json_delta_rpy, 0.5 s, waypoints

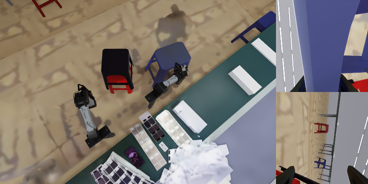R -504 -216 -90, -97 -12 -23, -22 -4 97, 92. L -170 775 -261, -93 36 -7, 7 -3 -100, 53. Camera 170 -24 1270, -21 16 -96, 60 80 0

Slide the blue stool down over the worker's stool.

{"left": {"position": {"x": 0.5, "y": 0.4, "z": 1.2}, "rotation": {"roll": 0.2, "pitch": 0.3, "yaw": 0.4}, "grip": 0.00}}
